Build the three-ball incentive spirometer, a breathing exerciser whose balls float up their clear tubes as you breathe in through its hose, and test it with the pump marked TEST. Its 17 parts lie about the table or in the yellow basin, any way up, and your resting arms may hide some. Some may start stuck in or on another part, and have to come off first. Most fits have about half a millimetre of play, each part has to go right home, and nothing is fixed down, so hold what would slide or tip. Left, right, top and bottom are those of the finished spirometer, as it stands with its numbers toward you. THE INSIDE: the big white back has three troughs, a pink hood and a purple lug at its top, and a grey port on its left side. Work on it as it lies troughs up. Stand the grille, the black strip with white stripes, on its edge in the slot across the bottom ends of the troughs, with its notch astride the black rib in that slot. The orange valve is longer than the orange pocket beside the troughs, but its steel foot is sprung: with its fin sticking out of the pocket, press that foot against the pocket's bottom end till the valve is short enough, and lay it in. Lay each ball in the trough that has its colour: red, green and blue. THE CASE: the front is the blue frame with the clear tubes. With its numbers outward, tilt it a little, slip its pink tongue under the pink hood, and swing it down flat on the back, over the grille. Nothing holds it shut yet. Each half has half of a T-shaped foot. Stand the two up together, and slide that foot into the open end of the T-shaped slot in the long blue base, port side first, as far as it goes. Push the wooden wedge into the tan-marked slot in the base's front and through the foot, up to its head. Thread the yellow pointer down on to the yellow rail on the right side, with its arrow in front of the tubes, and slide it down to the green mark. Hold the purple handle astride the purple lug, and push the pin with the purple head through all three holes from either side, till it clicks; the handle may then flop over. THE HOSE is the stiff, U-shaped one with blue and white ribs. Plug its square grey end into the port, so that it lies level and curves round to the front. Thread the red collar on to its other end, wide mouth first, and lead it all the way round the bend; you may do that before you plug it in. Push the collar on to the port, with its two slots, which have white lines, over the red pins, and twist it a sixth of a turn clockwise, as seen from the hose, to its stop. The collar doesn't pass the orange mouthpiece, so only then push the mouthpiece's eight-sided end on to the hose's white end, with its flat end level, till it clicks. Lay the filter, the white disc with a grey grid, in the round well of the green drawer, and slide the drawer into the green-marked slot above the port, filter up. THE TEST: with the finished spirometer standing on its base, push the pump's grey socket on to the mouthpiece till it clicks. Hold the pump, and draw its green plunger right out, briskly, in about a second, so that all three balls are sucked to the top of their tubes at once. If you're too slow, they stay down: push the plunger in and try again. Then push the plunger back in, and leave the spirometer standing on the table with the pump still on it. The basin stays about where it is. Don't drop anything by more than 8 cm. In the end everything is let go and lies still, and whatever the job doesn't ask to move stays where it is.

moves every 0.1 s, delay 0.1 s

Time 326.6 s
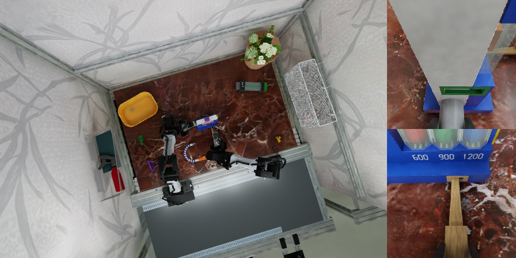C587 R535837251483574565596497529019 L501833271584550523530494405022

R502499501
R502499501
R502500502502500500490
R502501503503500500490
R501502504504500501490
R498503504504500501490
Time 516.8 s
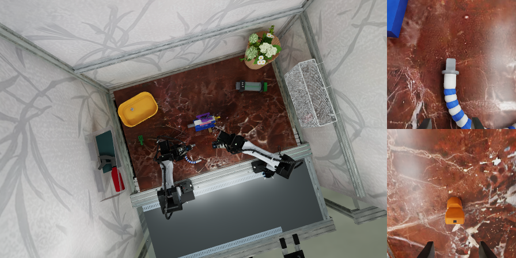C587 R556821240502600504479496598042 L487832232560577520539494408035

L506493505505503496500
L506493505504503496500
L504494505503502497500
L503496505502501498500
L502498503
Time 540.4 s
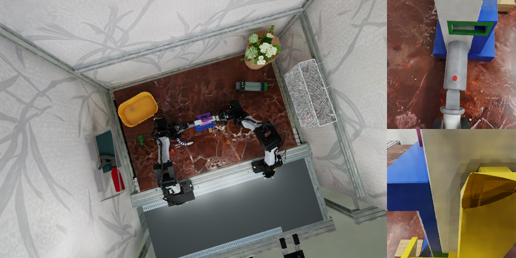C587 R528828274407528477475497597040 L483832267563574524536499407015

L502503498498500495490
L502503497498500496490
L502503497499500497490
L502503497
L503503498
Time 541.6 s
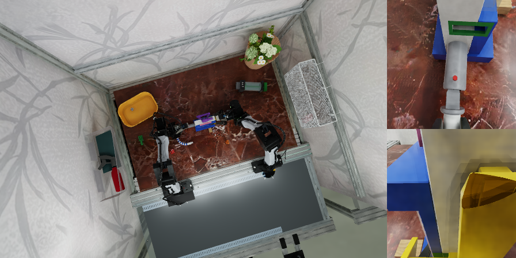C587 R528828274407528477475497597040 L483833267566572522536496407015

L507502500499504502490
L508501501499504503490
L508501501499504503490
L508502499499503502490
L508502500
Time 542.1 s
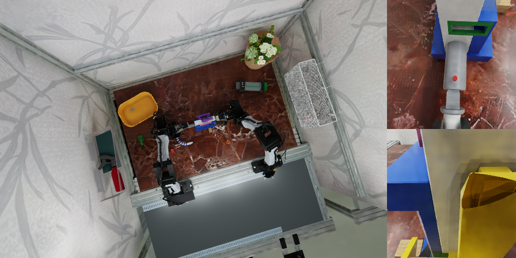C587 R528828274407528477475497597040 L483833267565573520534495406015

L508502500
L508502500
L508502500
L508502500
L508502500
L508502500
L508502500
L508502500
L508502500
L508502500
L505502500
L502501500501502500490
L501501500501502499490
L499501500
L498501500501501497490
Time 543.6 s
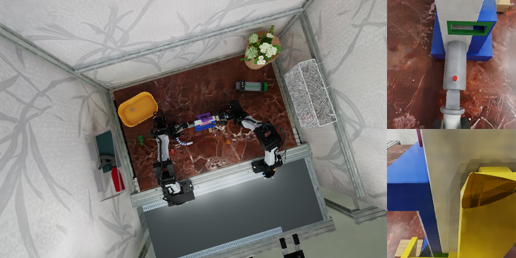C587 R528828274407528477475497597040 L483833267565574519533496406015

L497501499501501495490
L498501499502501494490
L498502499502500493490
L498502499501500495490
L498502498501500497490
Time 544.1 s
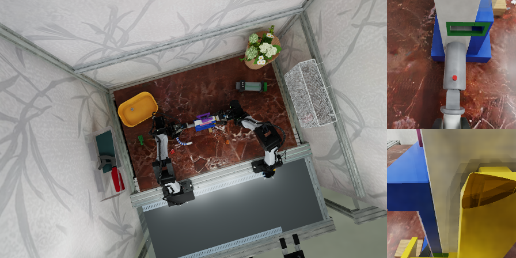C587 R528828274407528477475497597040 L483833267569570520532495405015

L498502498
L498502498
L498502498
L498502498
L498502497
L498502497
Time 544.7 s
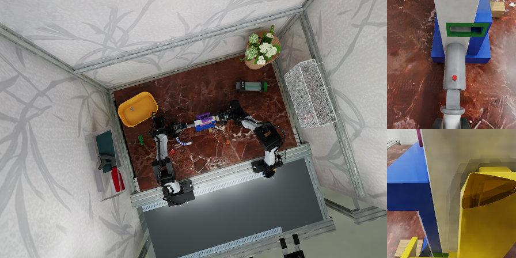C587 R528828274407528477475497597040 L483833267570568520531496405015

L498502498
L498502498
L499502498
L499502498
L498502498
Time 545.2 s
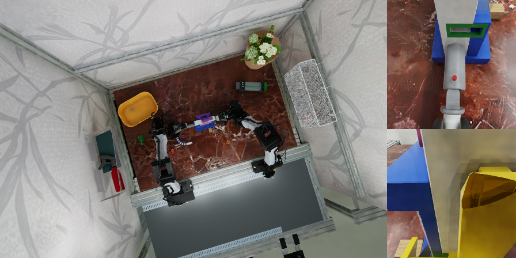C587 R528828274407528477475497597040 L483833267571567521531496405015

L499502499
L497502498
L495503497
L497502497
L498502497
L499503498
L499503498
L499502498
L499502498
L499503498
L498502498
L498502498
L499502498
L499502498
L499502498
L498501499
L498501499
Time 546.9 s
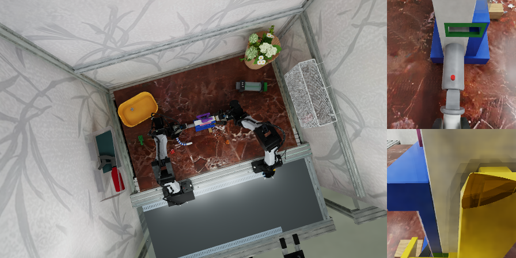C587 R527828274407528477475497597040 L483833266572567521531496405015

L498501499
L498501499
L498501499
L498501500
hold
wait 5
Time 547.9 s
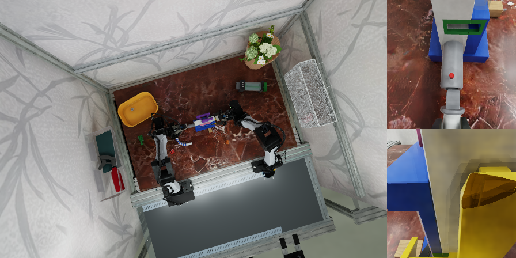C587 R527828274407528477475497597040 L483834266571568520531495405015

L499499502
L499499502
L499499503
L499500504
L499500504
L499500504
L499500504
L499500504
L499500504
L499501502
hold
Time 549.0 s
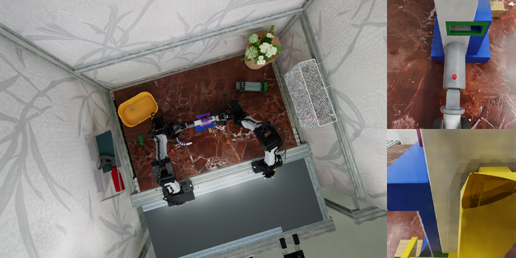C587 R527828274407528477475497597040 L483833267571568520531496405015

hold
L500502501
hold
hold
hold
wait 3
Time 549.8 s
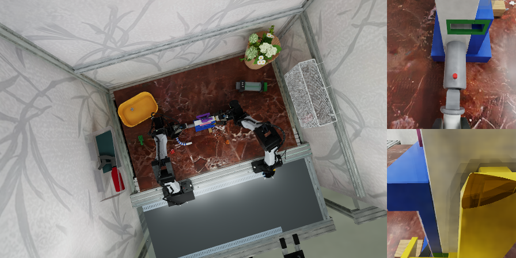C587 R527828274407528477475497597040 L483833267571568520531496405015

hold
L500500500
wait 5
L500501498
L501501498
L501501498
L501501498
L501501498
L501501498
L501501498
L501501498
L501500498
L500499498
hold
hold
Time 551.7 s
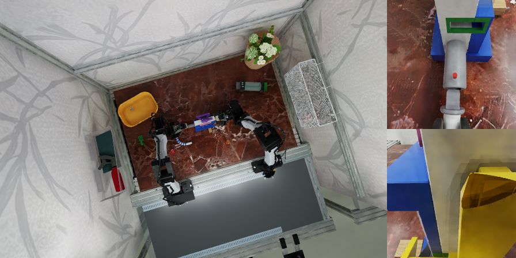C587 R527828274407528477475497597040 L483834267571568521531496405015

L500498498500499501490
L500497497500498502490
L500496498
L500495499499499503490
L500496501500500503490
L500496502500500503490
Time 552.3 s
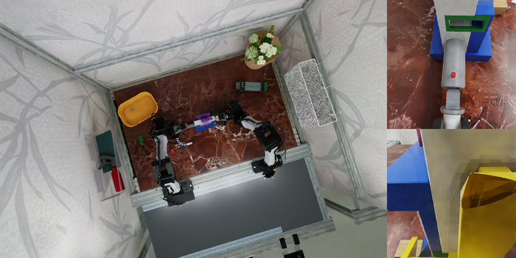C587 R527828274407528477475497597040 L483834266570568521533496406015

L500496502500500503490
L501496501500500503490
L501495501501500503490
L502494500501500503490
L502492500501500503490
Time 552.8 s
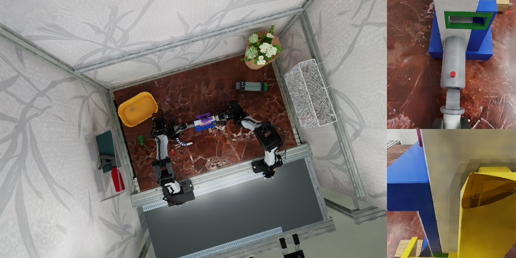C587 R527828274407528477475497597040 L483835266568570521533495406015

L502490500501501503490
L502490502501501503490
L503490503
L503491503501501503490
L503492503
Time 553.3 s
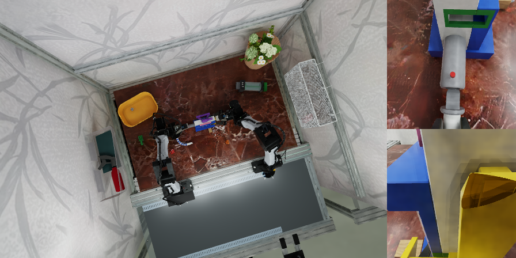C587 R527828274407528477475497597040 L483835266567572520534496406015

L504491503
L505490502501501502490
L505489503
L505488503501501503490
L505488503
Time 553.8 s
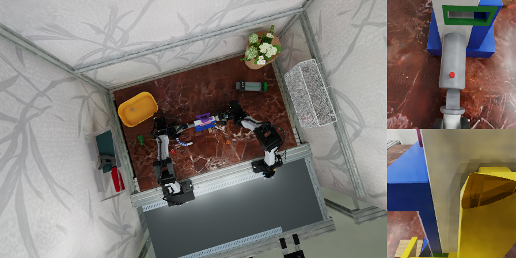C587 R527828274407528477475497597040 L483836266565573520534495406015

L505488503
L505488503
L505488503
L505488503
L505489503503501498490
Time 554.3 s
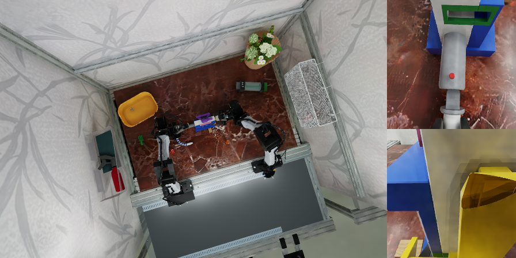C587 R527828274407528477475497597040 L483836266562576519534495406015

L505491503503501497490
L504493503502501497490
L504495503502501497490
L504496502502501497490
L504497502502501497490
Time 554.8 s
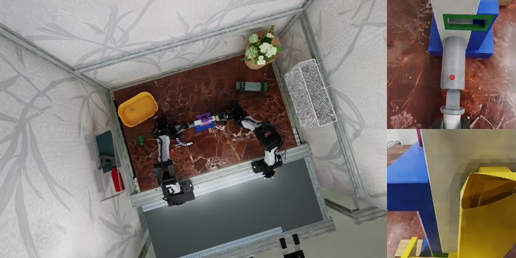C587 R527828274407528477475497597040 L483834266562576519534496406015

L504497502502501497490
L504497502502501497490
L504497502
L503498501
L503498500
L503499500
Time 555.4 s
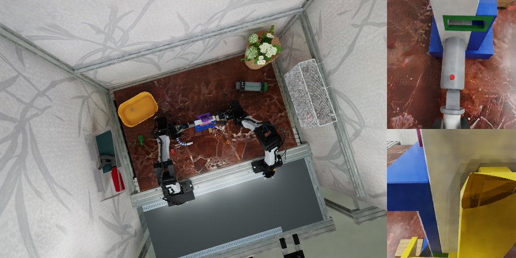C587 R528828274407528477475497597040 L483833266563575520534497406015

L503499500
L503499500
R498500499 L503499500
R498500499 L502499499
L502499499
L502499499
L502499499
L502499499
L502499500
L500498500
L497497501501502500490
L495498502
L491502503
L492503501
L493504498
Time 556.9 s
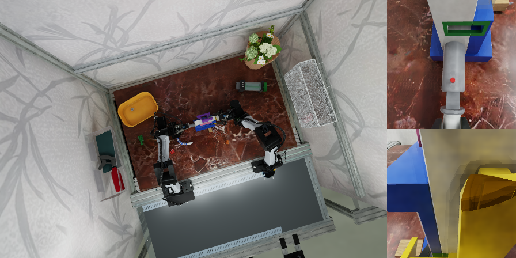C587 R528828274407528477475497597040 L484832267564574520532498405015

L494503499
L494500500
L494501501
L494502503
L495503502
L495503501
L495503501
L495503501
L495502501
L495503501
L495502501
L496502501
L496502502
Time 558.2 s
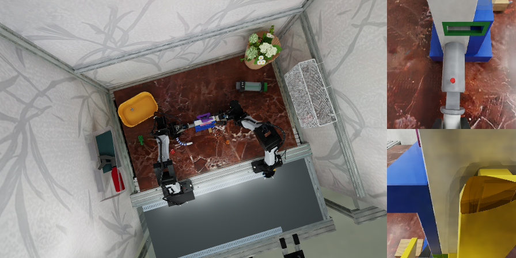C587 R527828274407528477475497597040 L483832267564574520531498405015

L497502502
L497502502
L497501501
L497501501
L497501501
L497501501
L498501500
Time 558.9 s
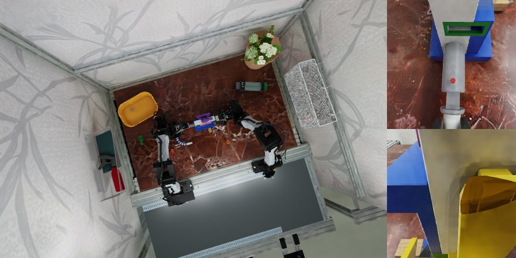C587 R527828274407528477475497597040 L483832267564574519532498405015

L498501500
L498501500
L498501499
L498501499
L498501499
L498501499
L499501499
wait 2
L502501500501499499490
L506501501502499498490
L506501501
L506500501501501500490
L506500501500504503490
L507500501500502505490
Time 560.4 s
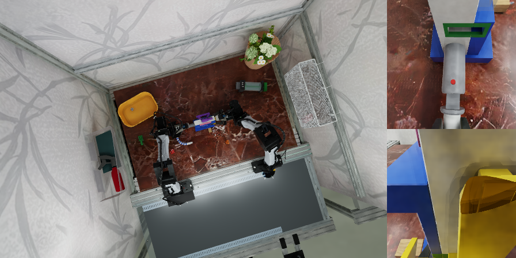C587 R527828274407529477475497597040 L484833267565573520532498405015

L508500502499499507490
L509500502500496503490
L509501502501495501490
L509501502503498499490
L509501503503502497490
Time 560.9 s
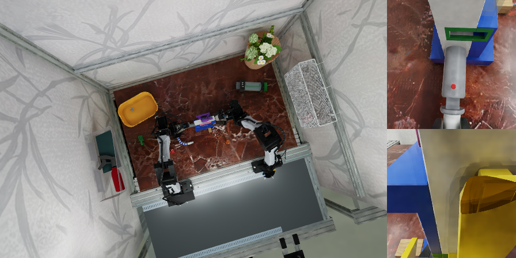C587 R527828274407529477475497597040 L484833267563575521535497406015

L510501503502505499490
L511500503502507501490
L511500503501505503490
L511501503501502505490
L510501502501501502490
